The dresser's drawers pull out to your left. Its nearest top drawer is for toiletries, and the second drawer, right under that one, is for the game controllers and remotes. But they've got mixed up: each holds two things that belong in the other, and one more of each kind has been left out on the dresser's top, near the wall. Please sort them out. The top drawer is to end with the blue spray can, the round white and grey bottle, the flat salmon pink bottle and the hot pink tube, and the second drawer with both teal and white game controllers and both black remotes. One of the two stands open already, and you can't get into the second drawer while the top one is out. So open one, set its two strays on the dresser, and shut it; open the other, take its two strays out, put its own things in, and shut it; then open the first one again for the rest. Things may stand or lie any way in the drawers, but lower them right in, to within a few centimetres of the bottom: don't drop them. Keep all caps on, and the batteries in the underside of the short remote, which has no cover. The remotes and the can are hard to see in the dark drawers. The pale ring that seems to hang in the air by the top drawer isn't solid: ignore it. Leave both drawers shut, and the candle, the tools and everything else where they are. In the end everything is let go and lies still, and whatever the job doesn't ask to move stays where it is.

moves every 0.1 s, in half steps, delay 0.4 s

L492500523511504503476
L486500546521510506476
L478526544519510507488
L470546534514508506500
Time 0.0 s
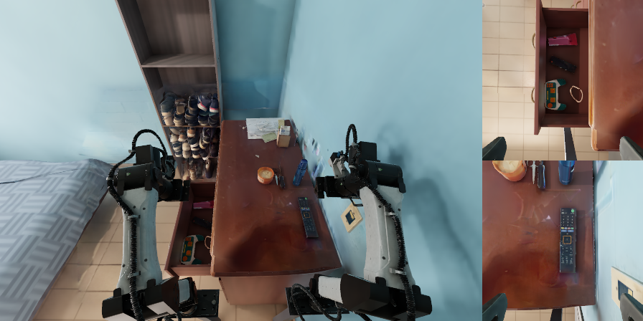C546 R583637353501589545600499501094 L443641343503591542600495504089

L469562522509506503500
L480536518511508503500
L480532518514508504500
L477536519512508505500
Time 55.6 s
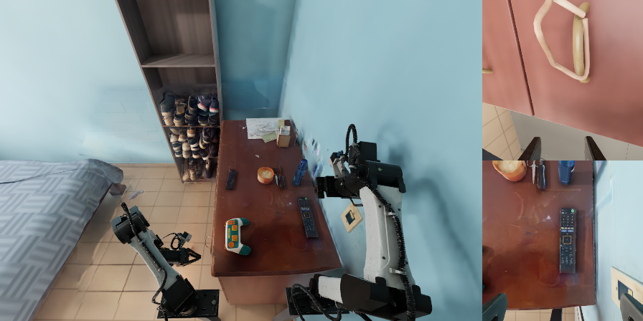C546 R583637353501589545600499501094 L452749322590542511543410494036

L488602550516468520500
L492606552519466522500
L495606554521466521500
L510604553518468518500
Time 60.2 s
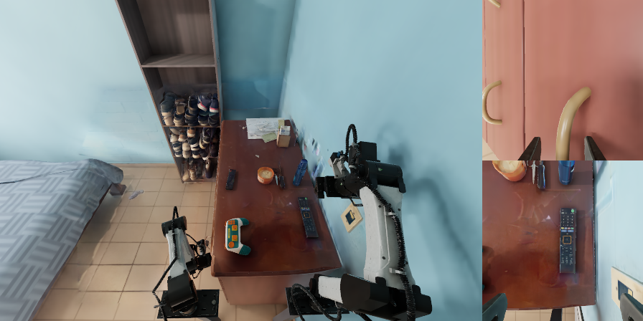C546 R583637353501589545600499501094 L468800339569560541565424502036

L499500498498500501487
L498502499501502504489
L498502501501502504489
L496502501501502504489
L481508499499498511490
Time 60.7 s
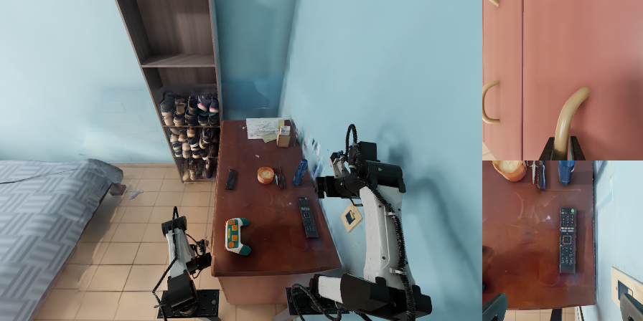C546 R583637353501589545600499501094 L468800339569559541564423504012

L464516498494492516490
L450522494490486524490
L435528492488482529490
L424532489485478534490
L412536484482474537490
L402536487482476539490
L394534487482476539490
L389532491484482538490
L386530494486488537490
L389526497487492533490
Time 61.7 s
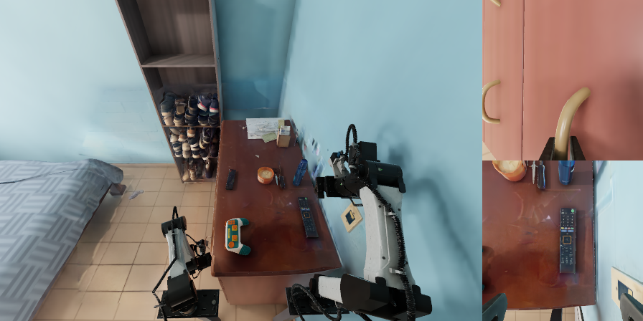C546 R583637353501589545600499501094 L467800339568560542563423506012

L394522500487496527490
L384518501488500524490
L373514500490502522490
L363510496489504520490
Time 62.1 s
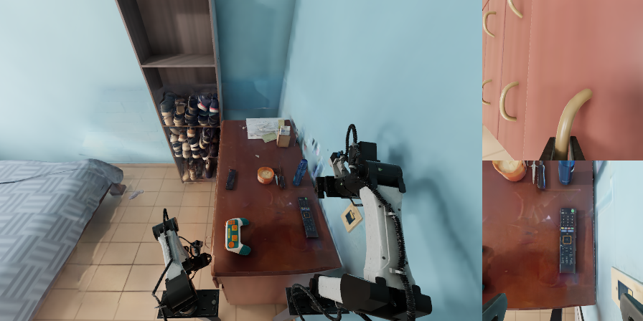C546 R583637353501589545600499501094 L457800339564562545566426507012

L361506495491506517490
L370504497491508517490
L369502495491508519490
L366500492490508522490
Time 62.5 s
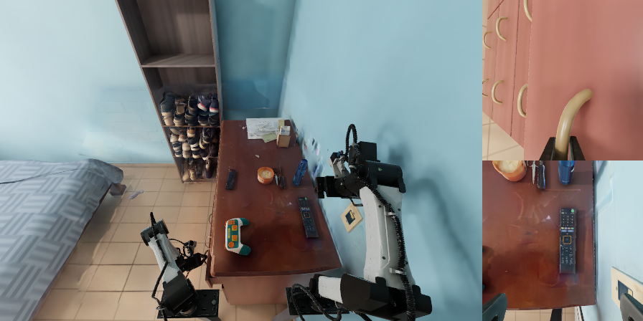C546 R583637353501589545600499501094 L447800338565561545566425507012

L372498492492506521490
L367496487492506521490
L364492486491506519490
L370490484492504517490
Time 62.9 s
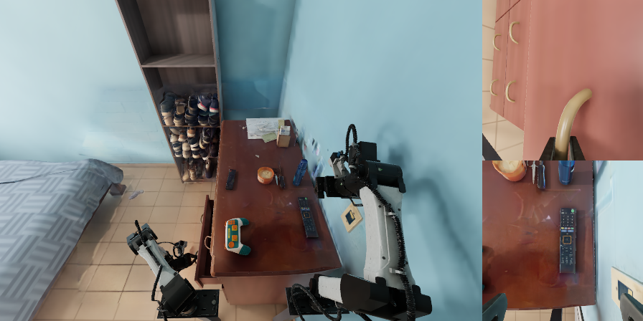C546 R583637353501589545600499501094 L434800338566561544566425507012

L367486479492504517490
L365484475492504517490
L390484474494502514490
L392480472493502512490
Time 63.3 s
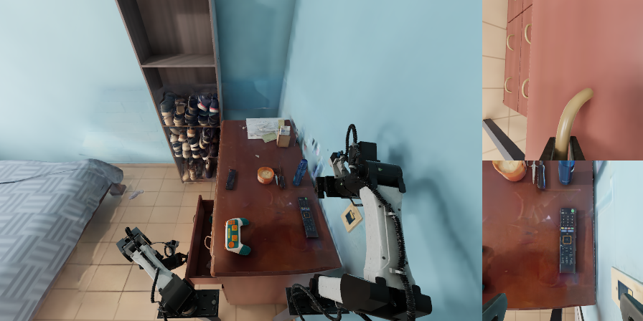C546 R583637353501589545600499501094 L421800337564564542568427507012

L392478467493502512490
L391474463492502509490
L393472461492502509490
L396468458492502509490
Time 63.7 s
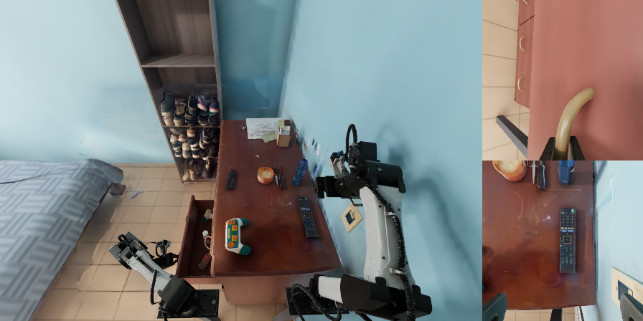C546 R583637353501589545600499501094 L409800337562567541570429508012

L402466456490502509490
L409464454490502509490
L413464453492502509490
L419462451492502507490
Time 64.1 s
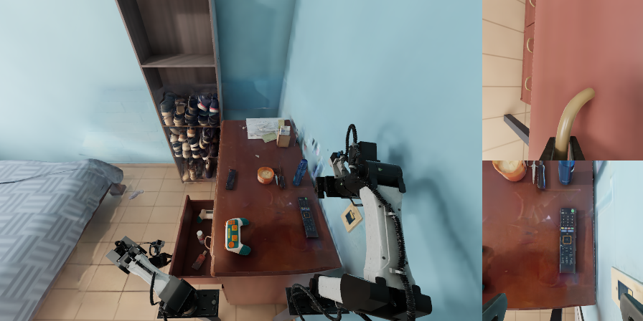C546 R583637353501589545600499501094 L400800337562567541571430508012

L420460448492502507490
L446466458493502504490
L466470464494504502490
L480474468496504499490
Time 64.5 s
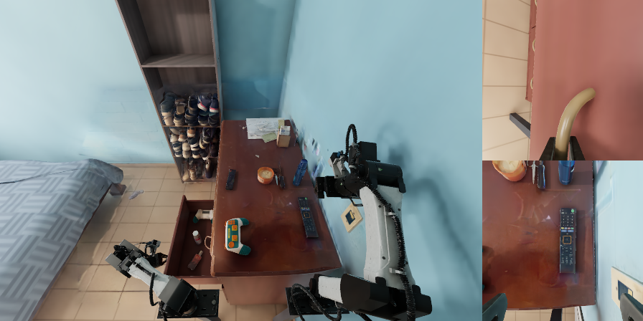C546 R583637353501589545600499501094 L395800337561568541572431508012

L488476472497504497490
L492478473496506495490
L497480476498506494490
L501482477498506494490
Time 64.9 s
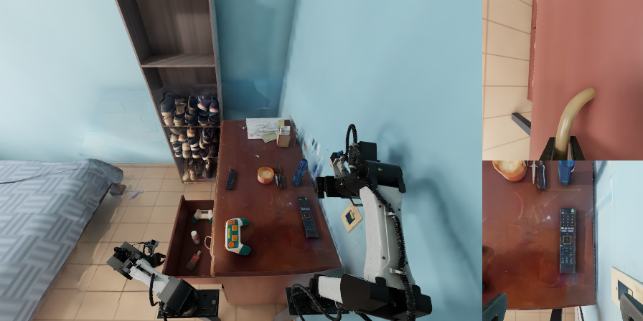C546 R583637353501589545600499501094 L393800337561568541572431508012

L506484479500506494490
L513486481500506492490
L518486484500506492490
L518486484500506492490
L518486484500506492526
L518486484500506492526
L516486485499504490520
L507486489495500491500
L506486492493498490500
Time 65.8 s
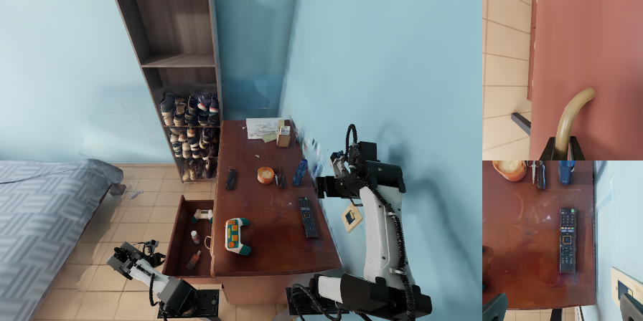C546 R583637353501589545600499501094 L393800336561568541572431506017

L507490496493498492500
L506492498494498493500
L506498500496498495500
L506498498496498495500
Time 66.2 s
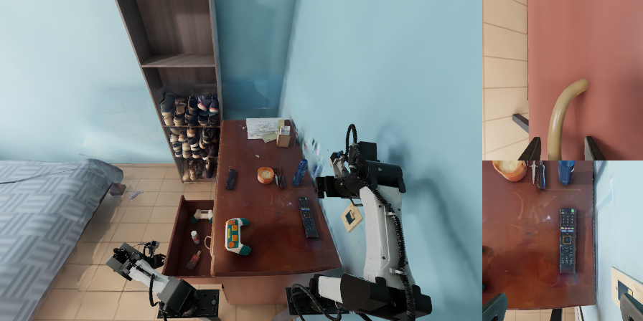C546 R583637353501589545600499501094 L395799335564566540571430503036

L506500498496498495500
L504504499
L504506499
L504510499
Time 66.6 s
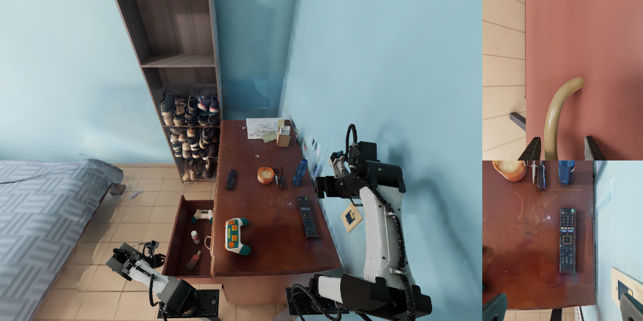C546 R583637353501589545600499501094 L395798335564566539570429504037

L504512499
L504512499
L504512499
L504510499
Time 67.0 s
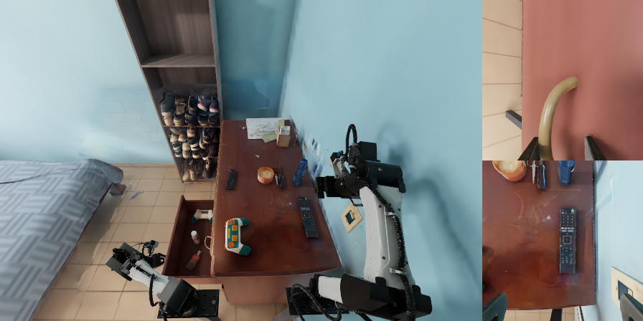C546 R583637353501589545600499501094 L395797334566565539569427505037

L504508499
L502506499
L504504499
hold
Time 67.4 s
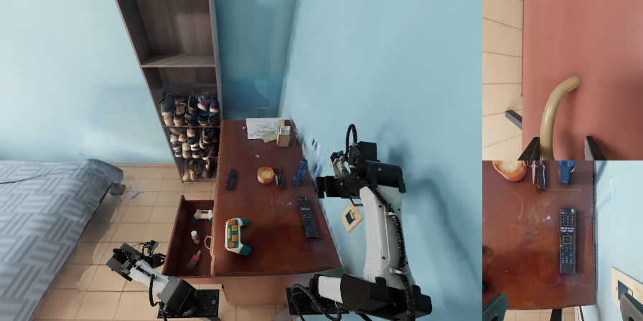C546 R583637353501589545600499501094 L395798334565565539569428506037

hold
hold
L497488488499502498500
L493474477497506497500
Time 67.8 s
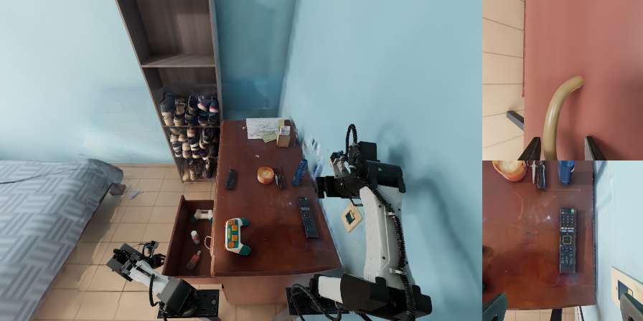C546 R583637353501589545600499501094 L395798334565565539569428505037

L470468477500506506500
L447464476501506516500
L426446489500502529500
L406426505502500541500
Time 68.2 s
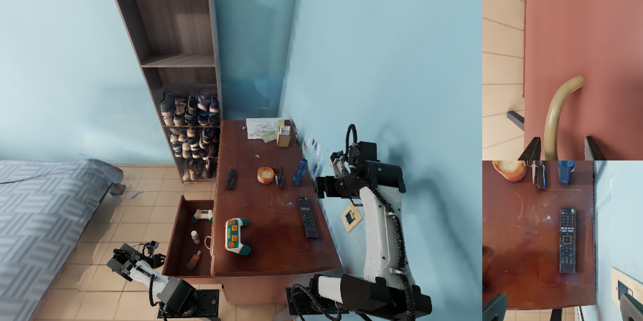C546 R583637353501589545600499501094 L395799334565565539569428505037

L409386531501496552540
L413362553500492558540
L424386552501492548524
L467404570499494546505
